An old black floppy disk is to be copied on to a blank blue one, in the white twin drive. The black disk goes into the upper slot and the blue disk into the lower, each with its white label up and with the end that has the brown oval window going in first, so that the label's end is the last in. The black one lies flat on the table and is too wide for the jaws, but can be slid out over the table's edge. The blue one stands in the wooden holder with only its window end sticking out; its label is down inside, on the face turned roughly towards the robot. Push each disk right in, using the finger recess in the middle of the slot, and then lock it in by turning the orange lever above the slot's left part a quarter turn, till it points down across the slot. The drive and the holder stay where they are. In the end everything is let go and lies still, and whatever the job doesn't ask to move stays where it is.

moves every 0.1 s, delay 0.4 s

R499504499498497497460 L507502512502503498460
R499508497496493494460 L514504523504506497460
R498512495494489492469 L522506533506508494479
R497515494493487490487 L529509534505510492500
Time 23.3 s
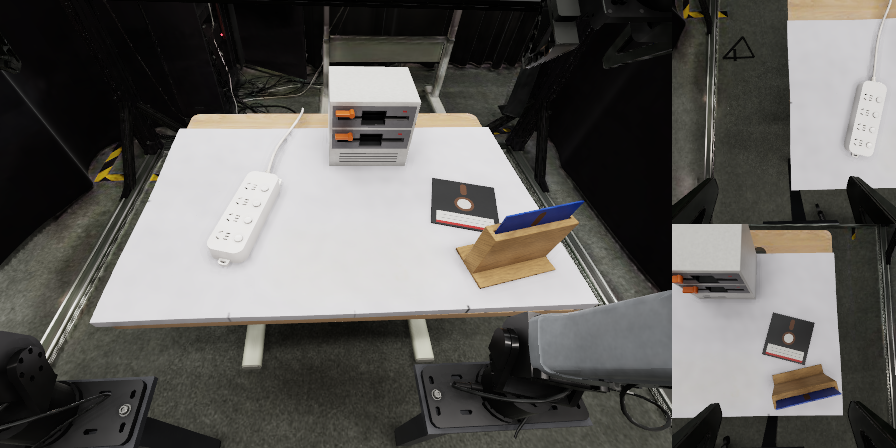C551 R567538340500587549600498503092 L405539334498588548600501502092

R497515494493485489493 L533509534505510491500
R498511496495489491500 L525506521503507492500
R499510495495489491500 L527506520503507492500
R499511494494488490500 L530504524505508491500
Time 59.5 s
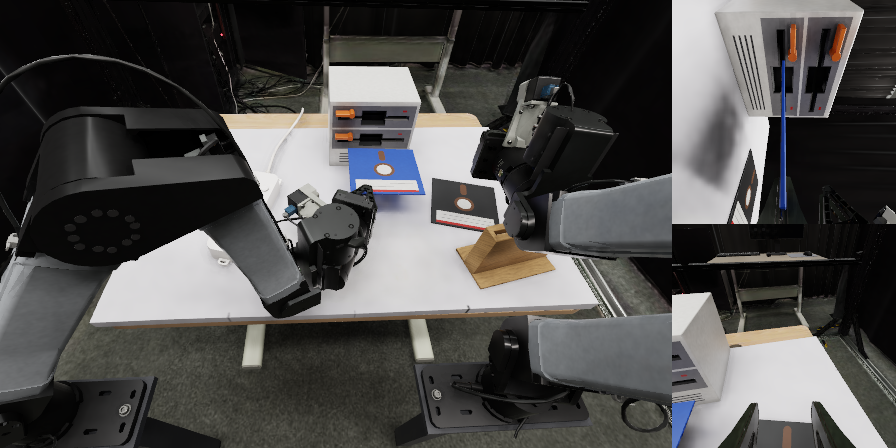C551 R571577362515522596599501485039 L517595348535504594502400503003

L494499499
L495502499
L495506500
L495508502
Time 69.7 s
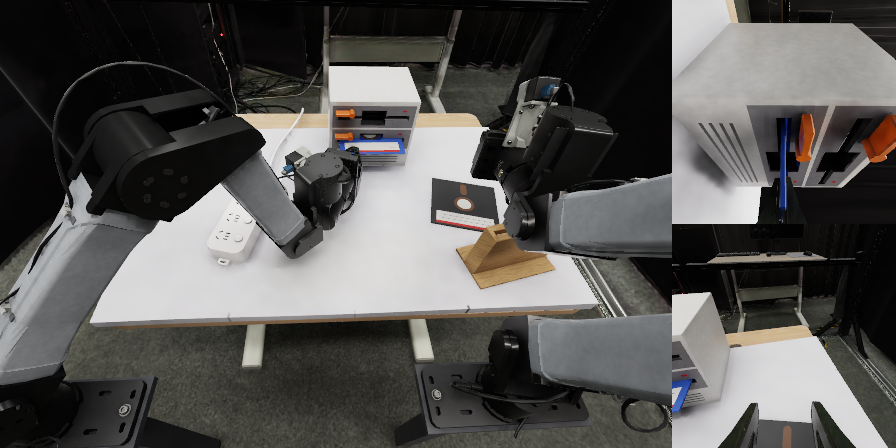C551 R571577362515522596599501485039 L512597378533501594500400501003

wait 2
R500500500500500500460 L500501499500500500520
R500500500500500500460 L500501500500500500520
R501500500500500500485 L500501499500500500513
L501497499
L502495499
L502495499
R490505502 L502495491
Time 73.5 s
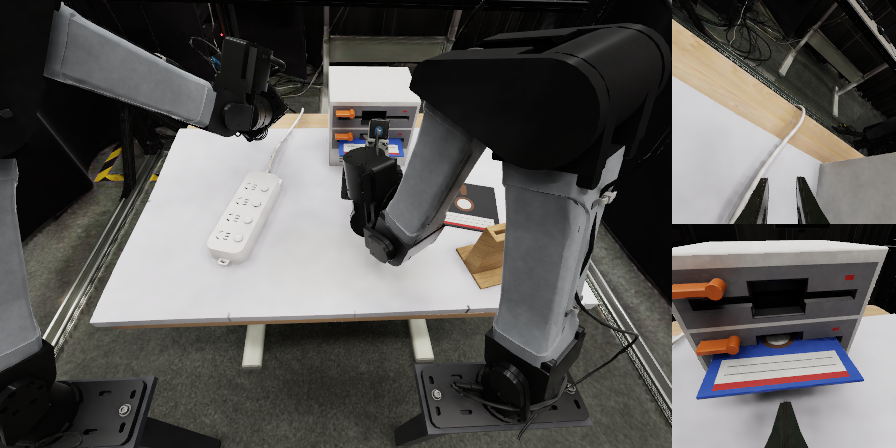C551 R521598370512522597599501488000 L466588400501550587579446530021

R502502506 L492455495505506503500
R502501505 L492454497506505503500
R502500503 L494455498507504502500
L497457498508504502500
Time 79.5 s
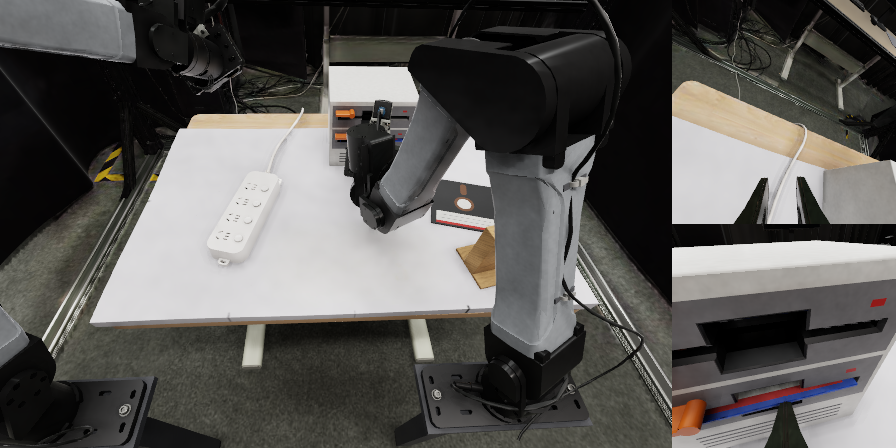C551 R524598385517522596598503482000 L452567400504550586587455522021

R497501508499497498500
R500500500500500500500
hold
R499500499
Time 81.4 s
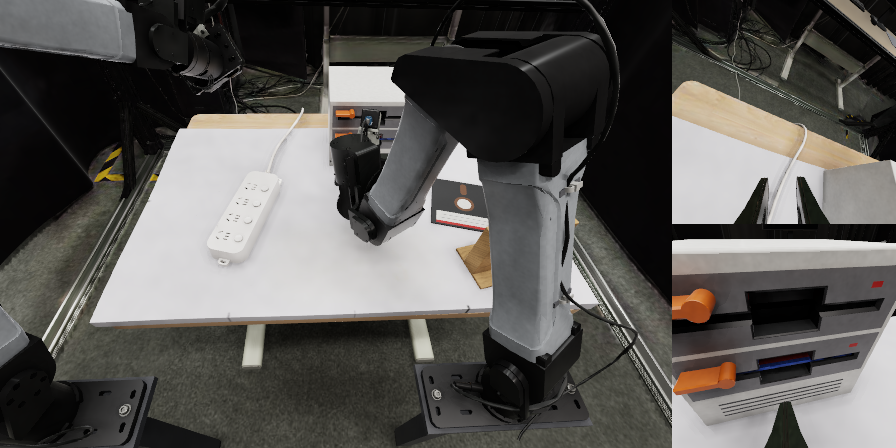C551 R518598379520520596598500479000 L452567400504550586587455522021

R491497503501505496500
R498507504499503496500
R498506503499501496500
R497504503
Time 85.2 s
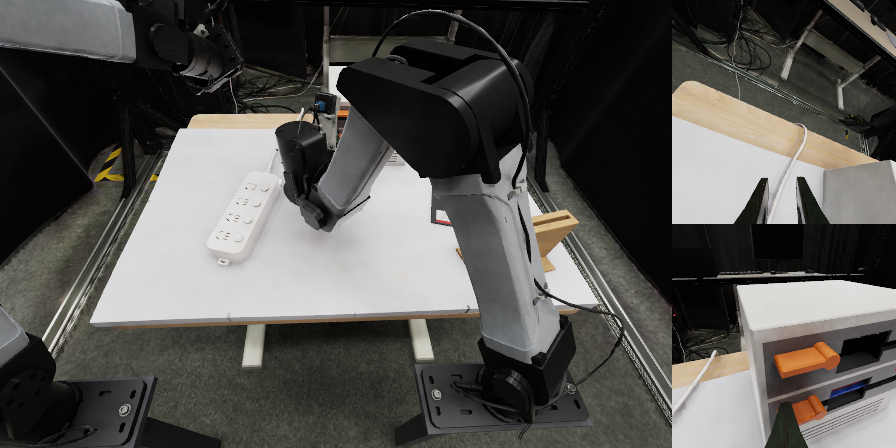C551 R504591384531508595595500469000 L452567400504550586587455522021

R511510499
R513508498
R514508497
R515509496
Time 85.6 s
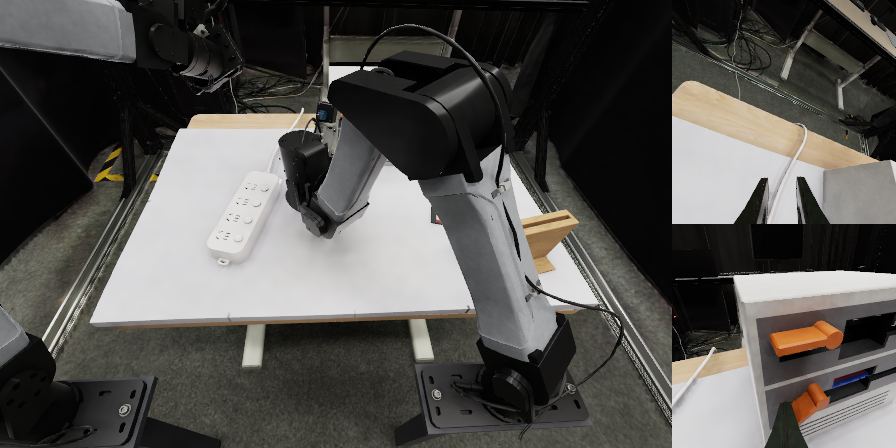C551 R504595384531507595595502469000 L452567400504550586587455522021

R517509495497501498500
R518508495498502498500
R516506495498502499500
R513505495498502498500
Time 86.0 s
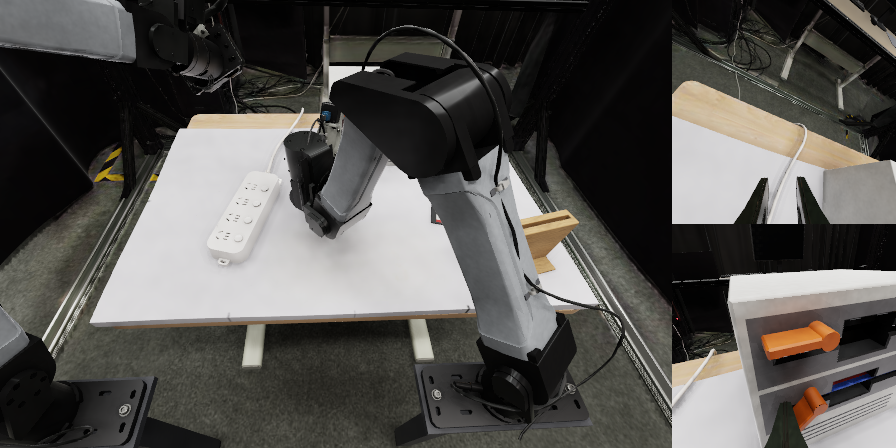C551 R505596385530507595595503470000 L452567400504550586587455522021

R512505495498502498500
R511504495498502498500
R511504495498503498500
R511504495498503498500
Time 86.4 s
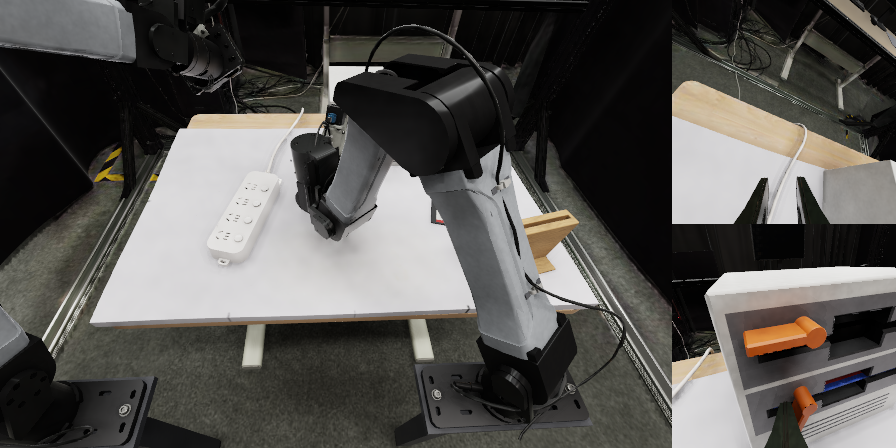C551 R507596385529507595596503471000 L452567400504550586587455522021

R511504495498503498500
R511504495498503498500
R511504495498503498500
R510503496498503499500
R508500497
R507498498
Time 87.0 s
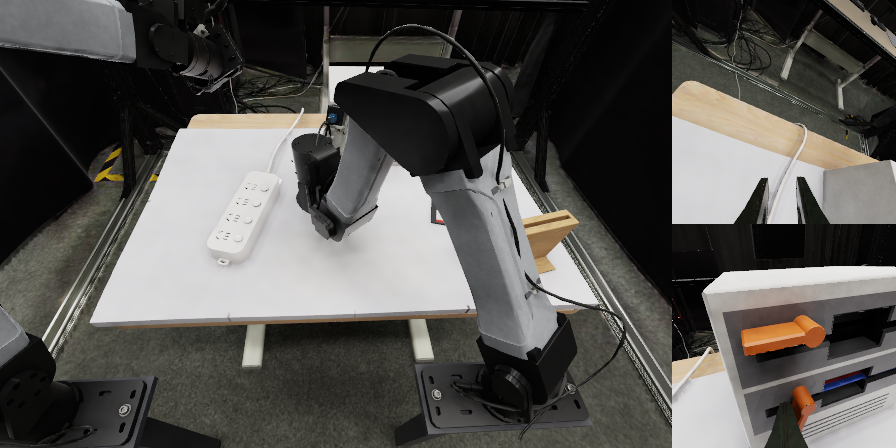C551 R508597385529507595596503471000 L452567400504550586587455522021

R506497499
R506497499
R506497499
R506497499
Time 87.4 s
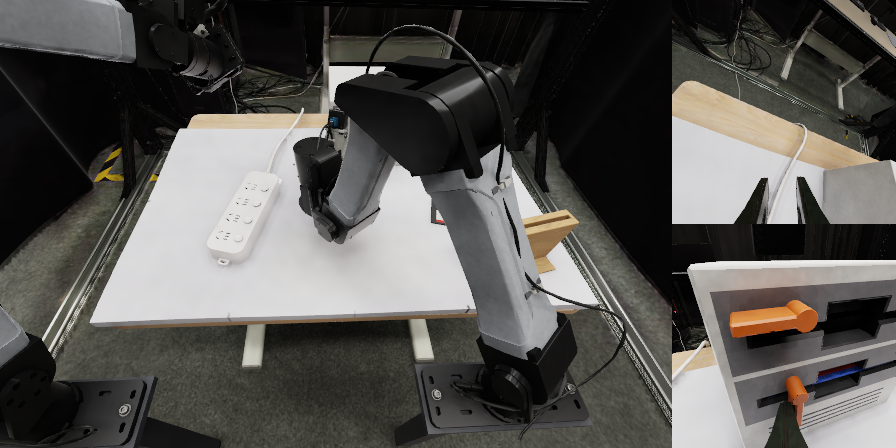C551 R509598384529509595596501471000 L452567400504550586587455522021

R506497499
R506496499
R506496499
R506496499
R505496499
R506496499
R505496499
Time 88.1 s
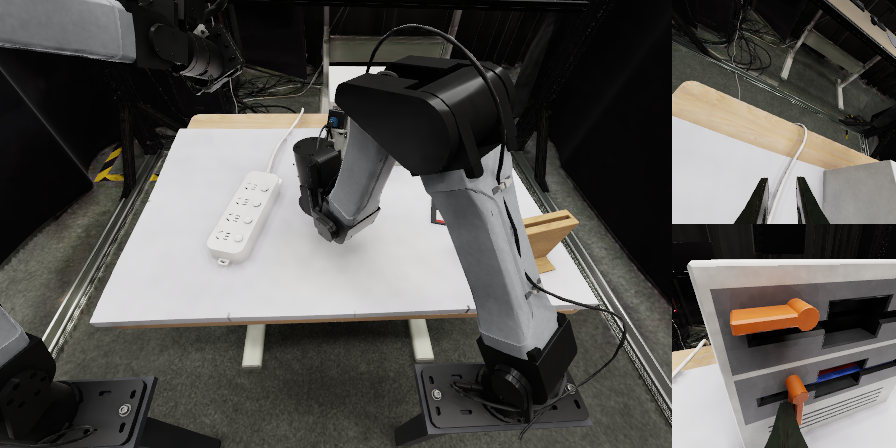C551 R509599384529509595596500471000 L452567400504550586587455522021

R505496499
R506496499
R500494496501503501540
R495493493501503501540
R497482483502506501540
R504471476503509502540
R491465475500500504532
R479466478496492506513
R477477487491487510500
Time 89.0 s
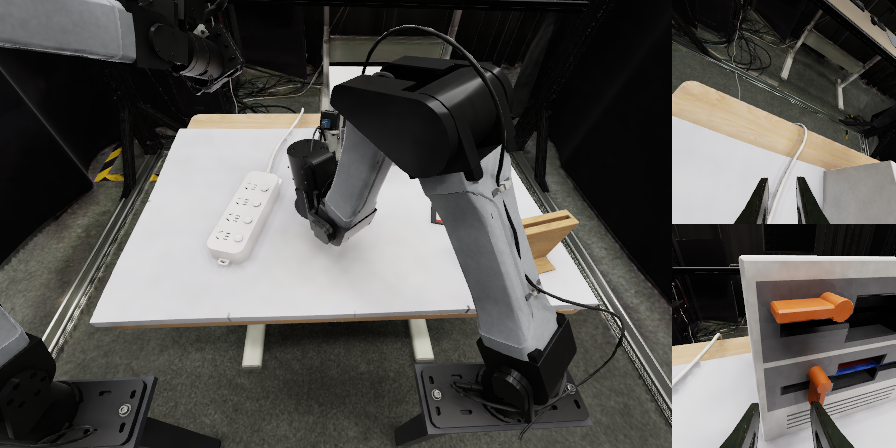C551 R506599382527510596596498473043 L452567400504550586587455522021

R479488495488485514500
R483497498486486519500
R486501498484488522500
R494501499483493524500
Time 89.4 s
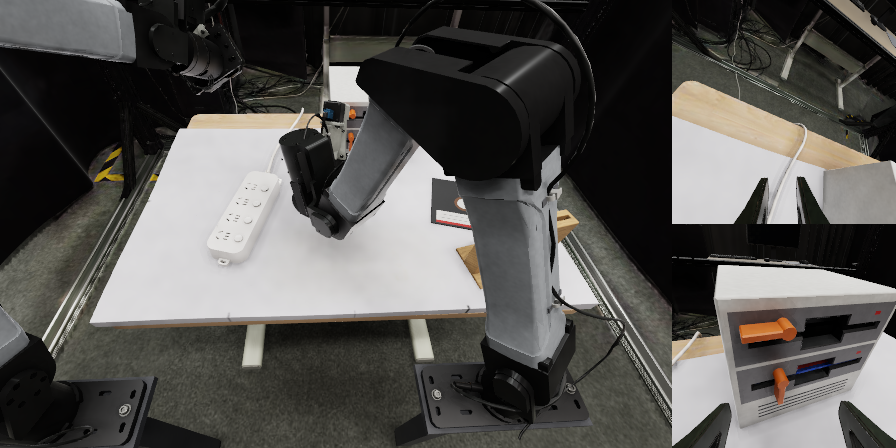C551 R509593376534514593594492467079 L452567400504550586587455522021

R496497499484496527500
R496494500486500528500
R497492500487503529500
R498491500488505528500
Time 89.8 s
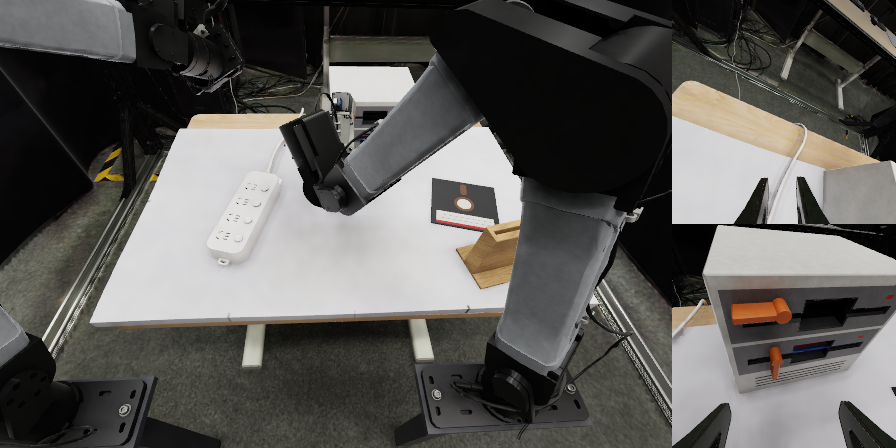C551 R512595372526539589597489477079 L452567400504550586587455522021

R500491500489508528500
R500491500490510527500
R500490500491511527500
R500490501491512526500
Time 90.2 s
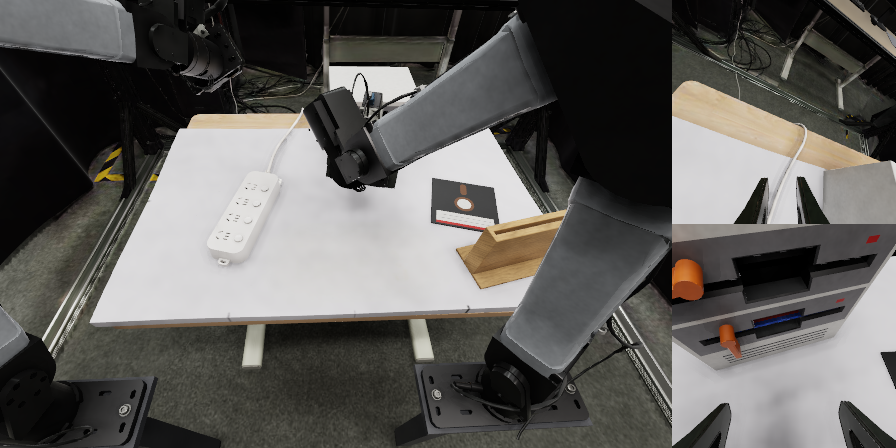C551 R520598368523561576596498472079 L452567400504550586587455522021

R500489501492513525500
R499489503493514525500
R498489502494515524500
R498489503494516524500
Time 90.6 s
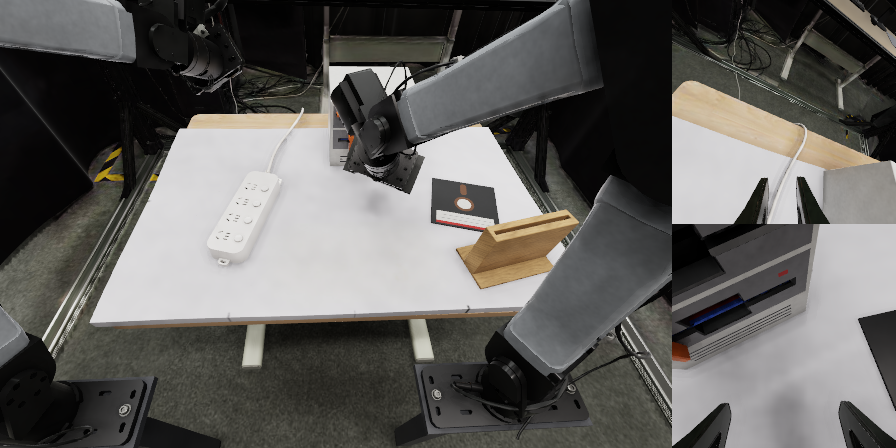C551 R529600365522577560590508457079 L452567400504550586587455522021

R498489504494517523500
R497489505495517523500
R496491506495518523500
R495494505494518522500
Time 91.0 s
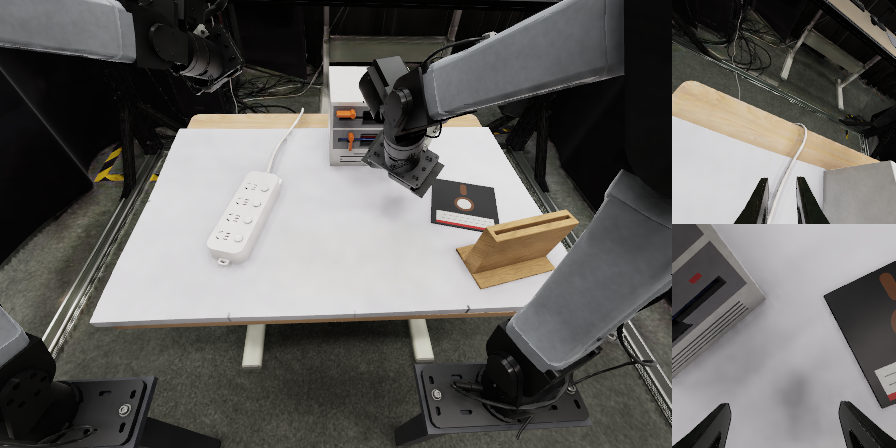C551 R536602361519587545578514439079 L452567400504550586587455522021

R495496506494518522500
R494499506493518521500
R494502506492518521500
R493502507492518521500
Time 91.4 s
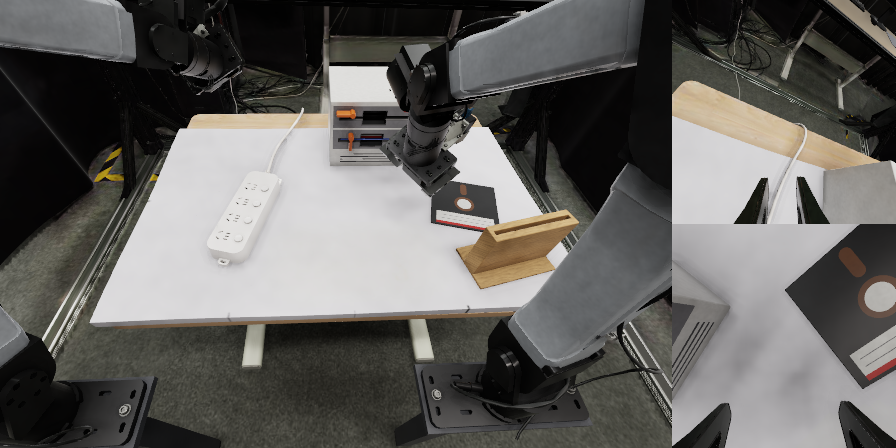C551 R542601359513594533560519422079 L452567400504550586587455522021

R493502508493518521500
R492502509493519521500
R491502509493519521500
R490502510493519521500
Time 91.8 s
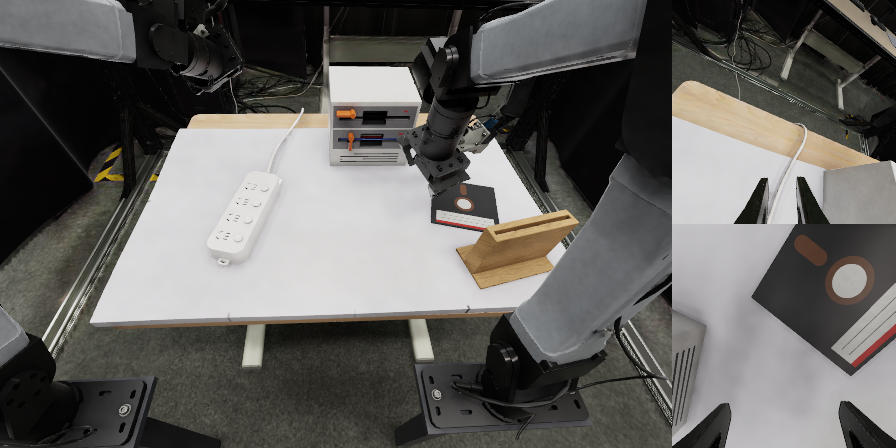C551 R546601358505597522538518409079 L452567400504550586587455522021

R490501511493519521500
R490502512493519521500
R490503513493519522500
R489507513494517521500
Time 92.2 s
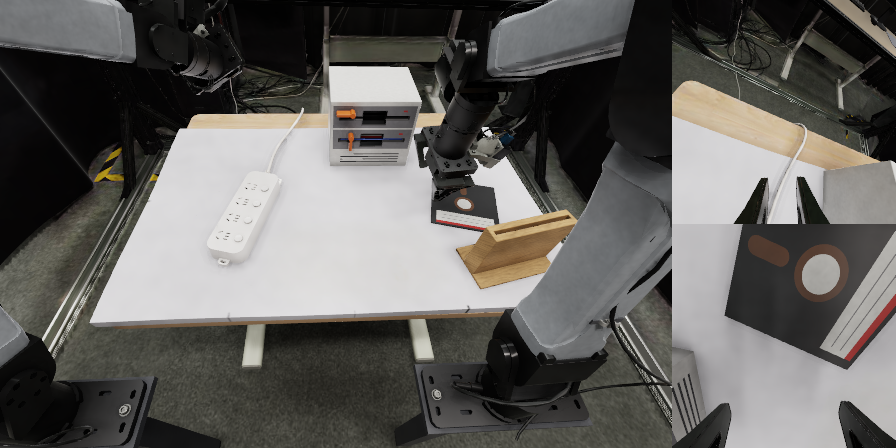C551 R549603358493599513515514402079 L452567400504550586587455522021

R488509512494515519500
R487509512496512516500
R486507512498507513500
R486505511500503510500
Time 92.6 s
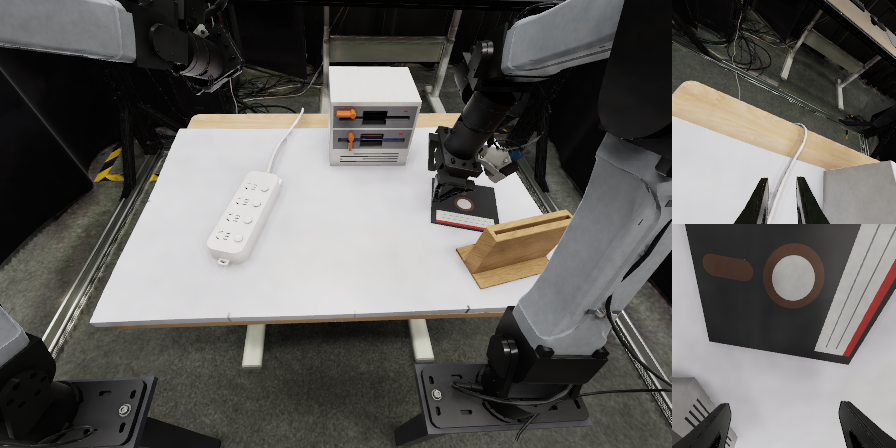C551 R551605358483598508494507400079 L452567400504550586587455522021

R487506512502501508500
R488507511502500506500
R488510508501500506500
R488511505499500506500
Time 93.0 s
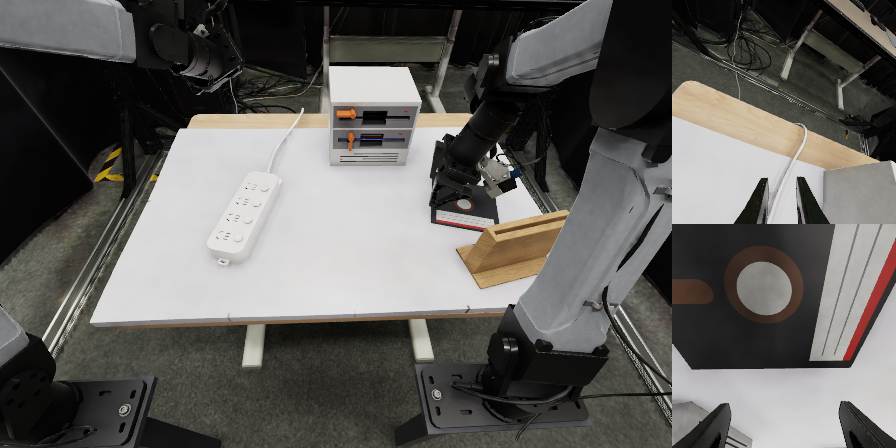C551 R551609358472596504479498402079 L452567400504550586587455522021

R488510502499500506500
R488508501499500506500
R489506501499499505500
R489505502499499505500
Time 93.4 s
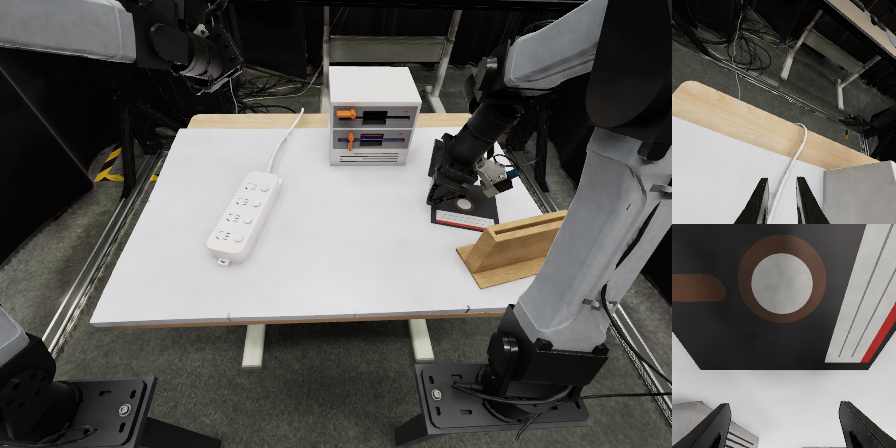C551 R551610361471595507478500402079 L452567400504550586587455522021

R489504502499499505500
R489504502499499505500
R489504502499499505500
R489504502499499505500
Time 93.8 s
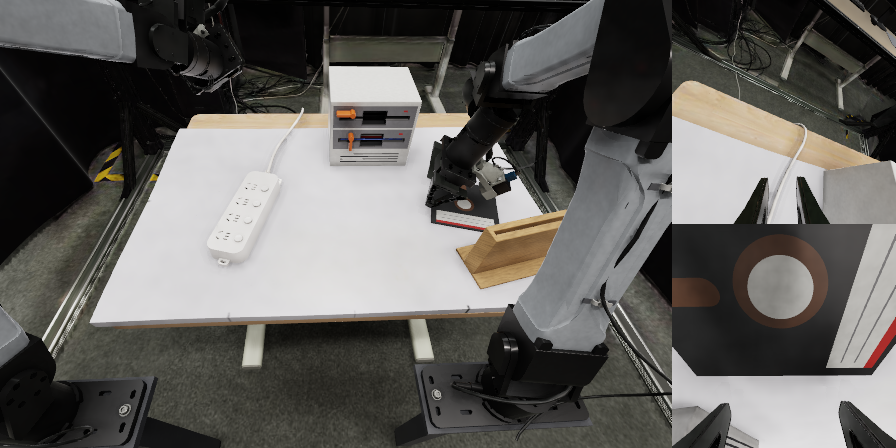C551 R551611360470595507477500403079 L452567400504550586587455522021

R489505502499499505500
R490503502499499505500
R492501503500499504500
R493499504
R494499504
R494499504
R494499504
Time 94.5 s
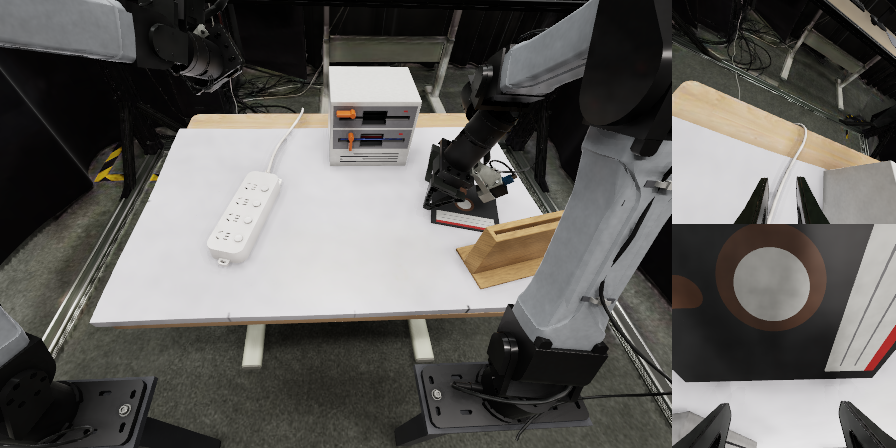C551 R550613360468595505478497403079 L452567400504550586587455522021

R495499504
R495499504
R495499504
R495499504
R495499504
R496499504
R497498505
R498497505
R499497505
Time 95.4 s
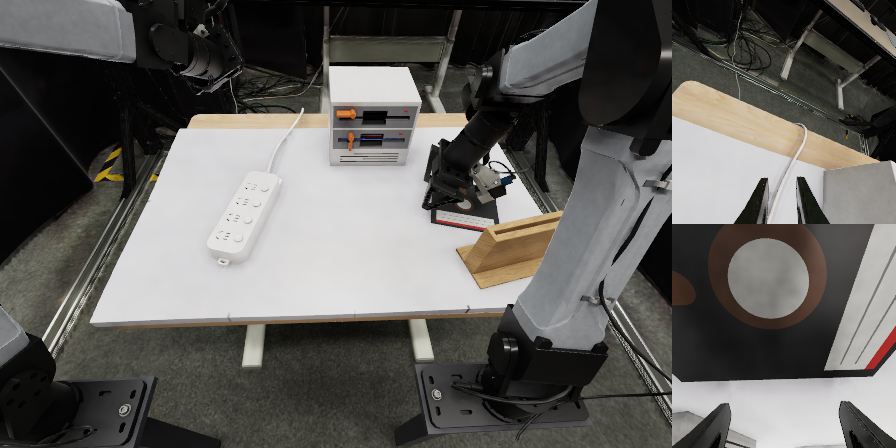C551 R549613360467594505478497403079 L452567400504550586587455522021

R500497505
R500500505
R499503506503500499500
R500507507503500499500
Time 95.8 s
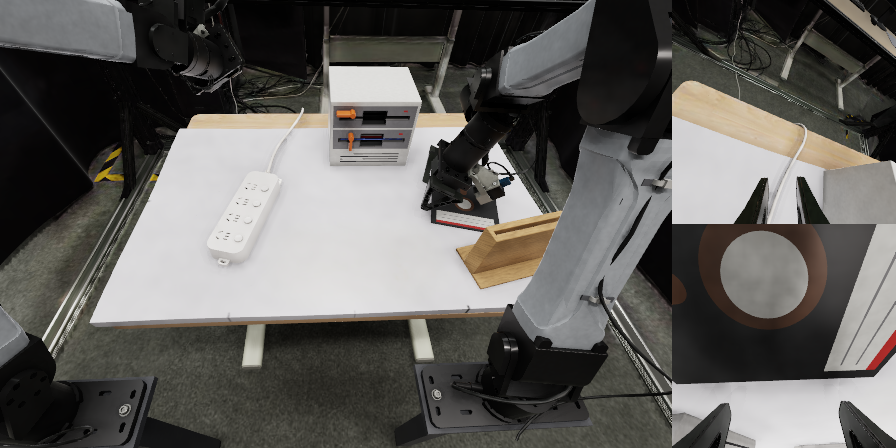C551 R549613360466594504478496403079 L452567400504550586587455522021

R500511504502499499500
R504511498
R508508495
R510505492499497499500
R513505490499494499500
R514505488499490499500
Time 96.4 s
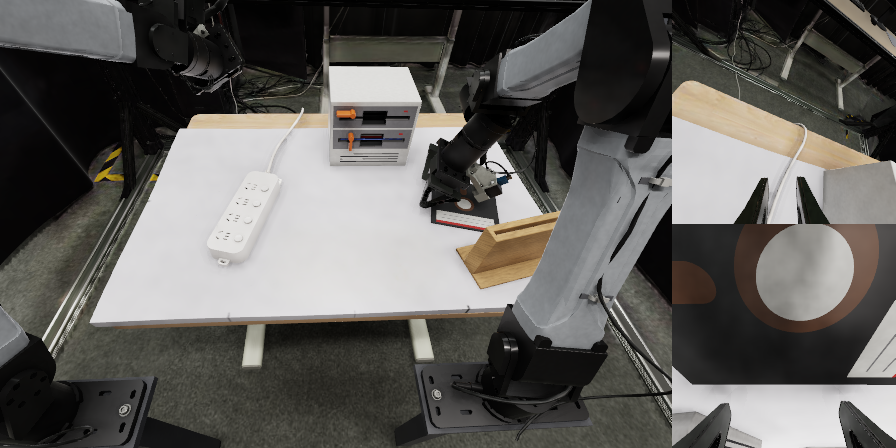C551 R549614363466594508478500403079 L452567400504550586587455522021

R514505487499488500500
R513504488500486500500
R514504489501485499500
R516504490501484498500
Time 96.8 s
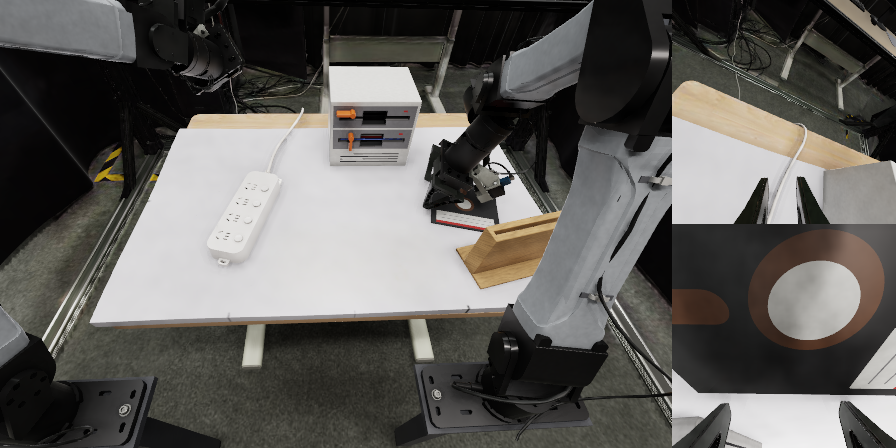C551 R551615362466594507480500402079 L452567400504550586587455522021

R517504490501484497500
R518504492501484497500
R519504493501484496500
R521504494502484496500
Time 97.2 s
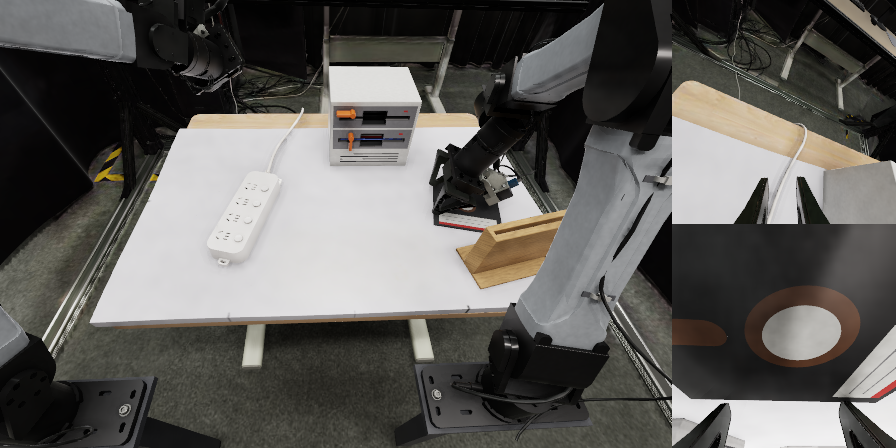C551 R554615359463593503490499401079 L452567400504550586587455522021

R522504494502484496500
R523504495501484496500
R522504495501484495500
R522504496502483495500
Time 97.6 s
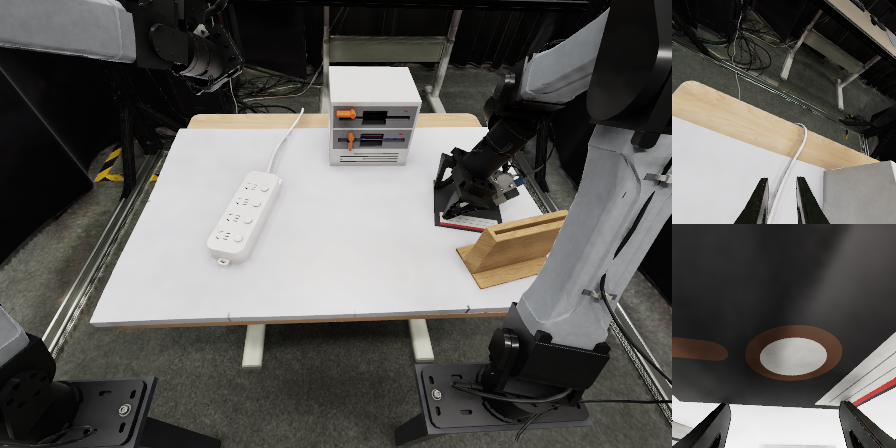C551 R558615356462592498503499400079 L452567400504550586587455522021

R523504495502483495500
R524504496501484495500
R524504496501485495500
R524504498501486496500
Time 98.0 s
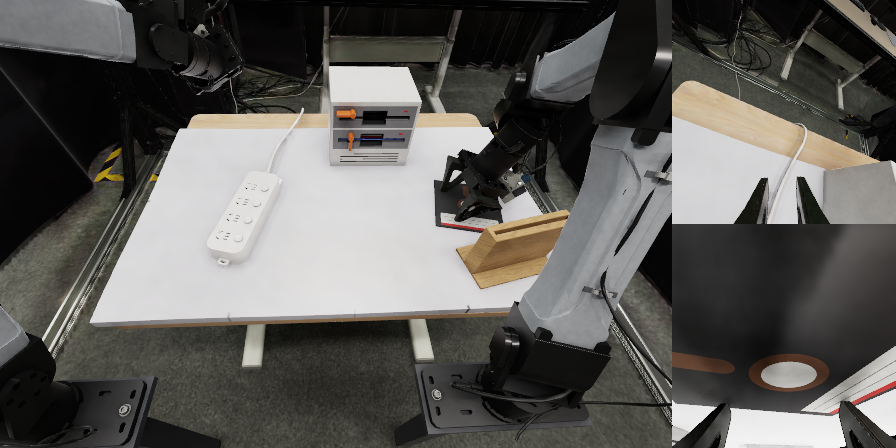C551 R561615355462592494513499401079 L452567400504550586587455522021

R524504499501487496500
R524504501501488496500
R524504502501489495500
R524504502501490495500
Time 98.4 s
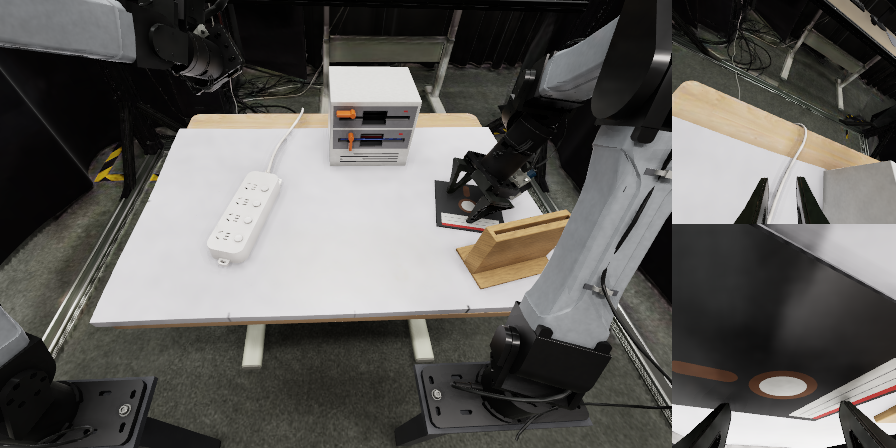C551 R566615354463592490527500404079 L452567400504550586587455522021

R524504501501490495500
R524504502500491496500
R523504502500492496500
R523504503500494496500
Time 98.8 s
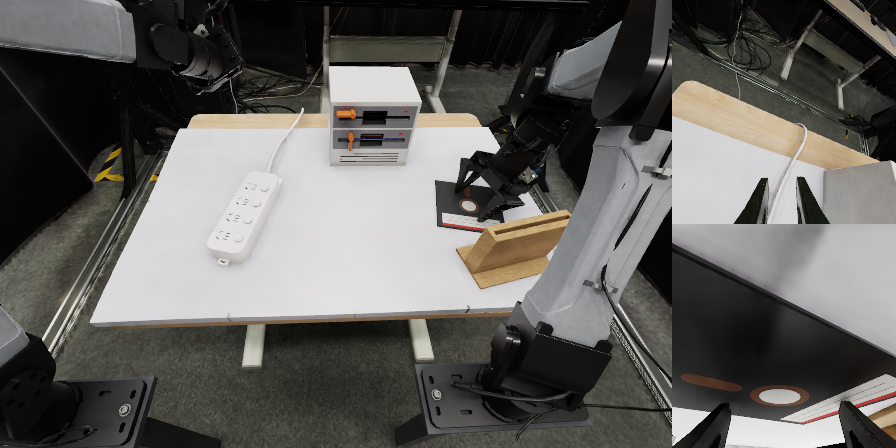C551 R571615354464593487535501406079 L452567400504550586587455522021

R522504504500495496500
R522504505500496496500
R522504505500496497500
R522504505500496497500
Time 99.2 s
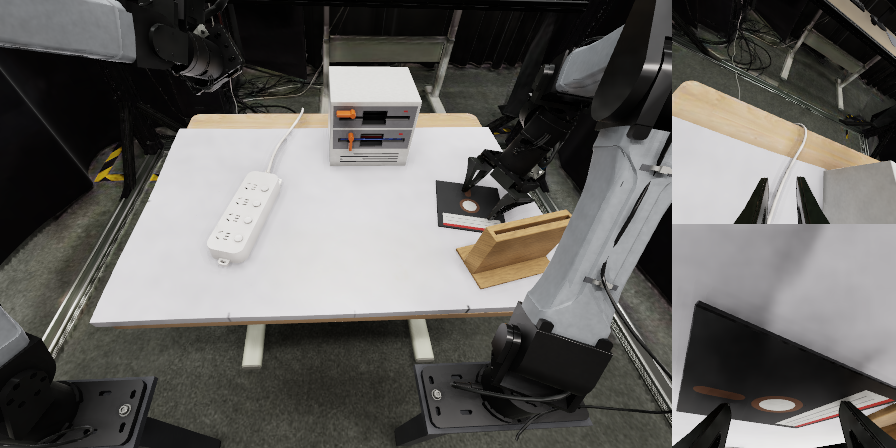C551 R576615355465593486539501408079 L452567400504550586587455522021

R522504505500496497500
R521504505500496497500
R520504504500497497500
R516497502500497497500
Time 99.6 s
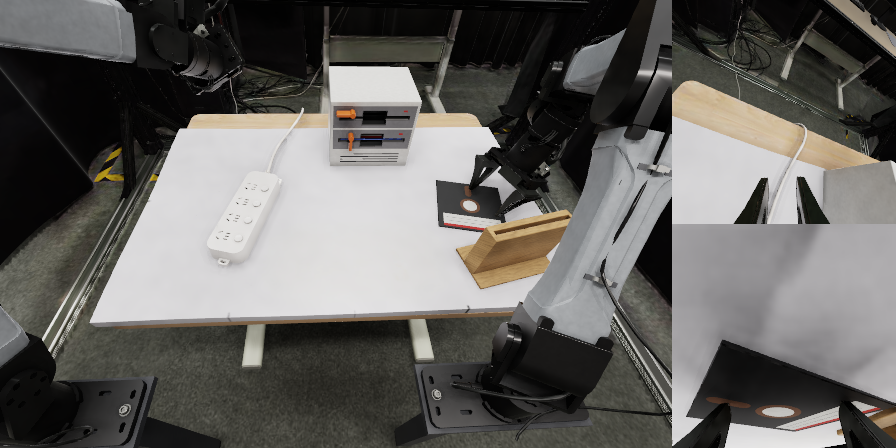C551 R580615357466593485540500408079 L452567400504550586587455522021

R511488500500497497500
R505478498500497497500
R501470498501497497500
R501474499503498497500
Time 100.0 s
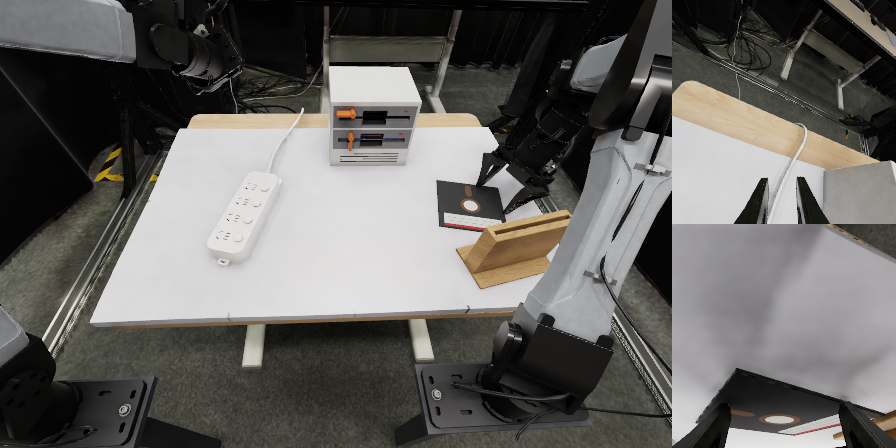C551 R585615359466593485541500409079 L452567400504550586587455522021

R504479503505498496500
R505481505505498496500
R504483504505498496500
R504484504505498496500
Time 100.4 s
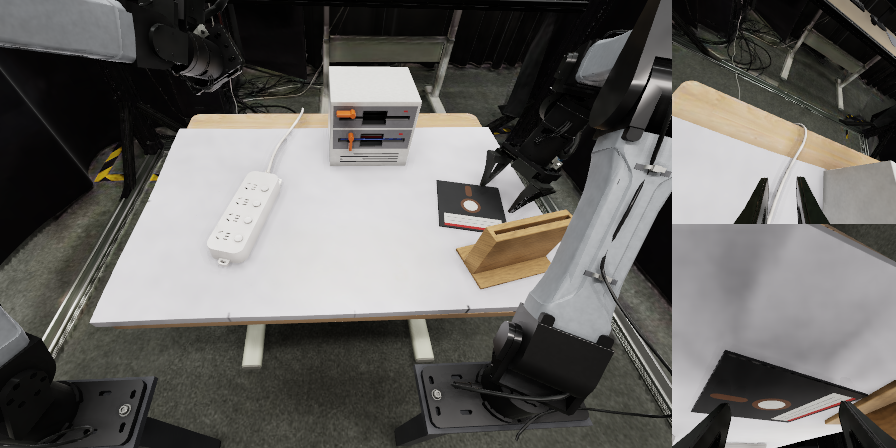C551 R585612357465592481541497409079 L452567400504550586587455522021

R505484504505498496500
R505484504505498496500
R505484504504498496500
R504484504504498496500
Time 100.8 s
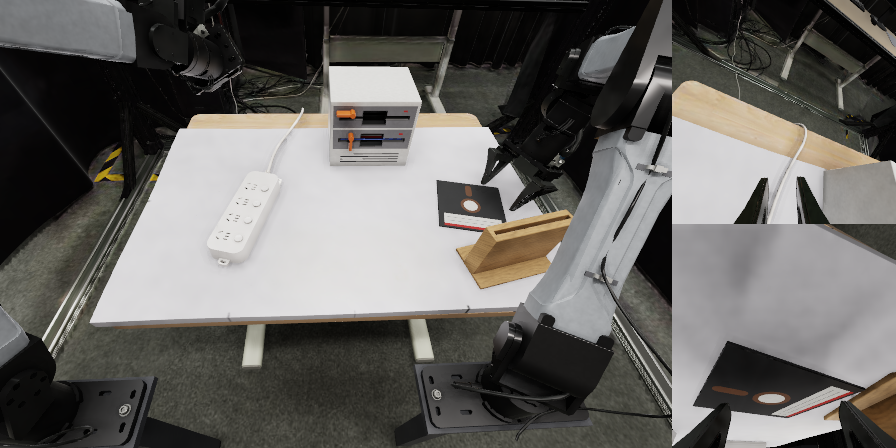C551 R585611357465592482541497409079 L452567400504550586587455522021

R505484504505498496500
R505485503504498496500
R505485503504498496500
R505485503504498496500
R505485503504498496500
R504485503505498496500
R504486503504498497500
R503490502503499498500
R502496501
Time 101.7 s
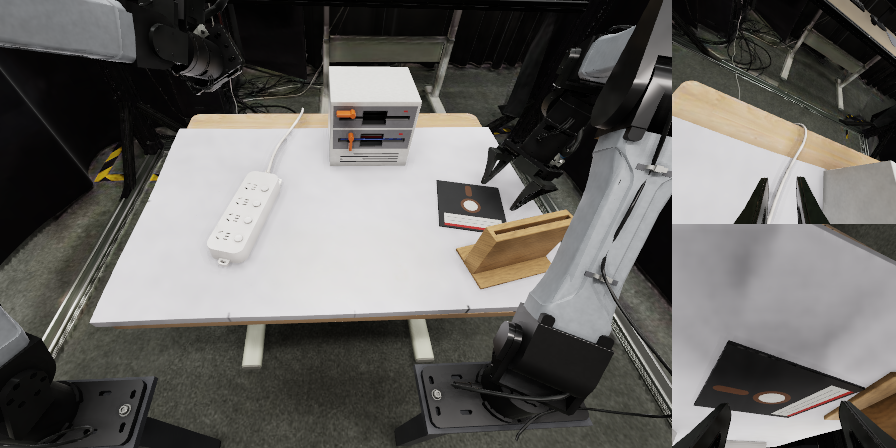C551 R585610358466592482541497409079 L452567400504550586587455522021

R501497501
R501497501
R501497501
R501497501
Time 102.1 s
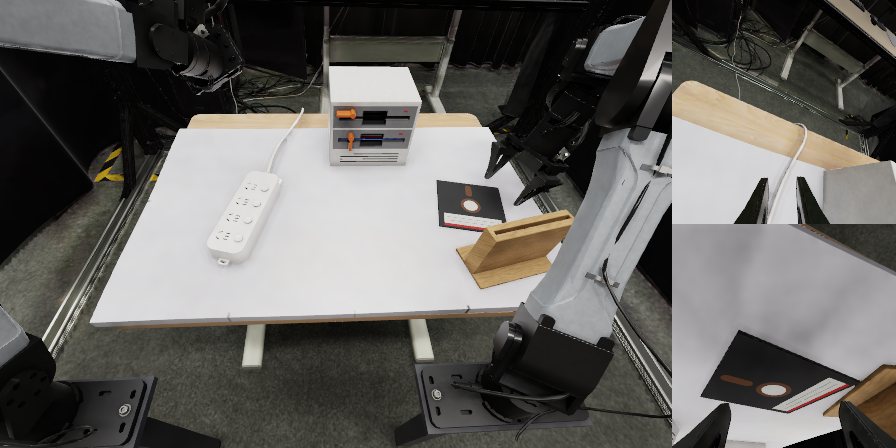C551 R586608358468593484542499409079 L452567400504550586587455522021

R501497501
R501497501
R501497501
R493496502500502496500
R485496502499506493500
R471497501498512489500
R460501497495517488500
R456504492493522487500
R458506489494525487500
R461507486496527487500
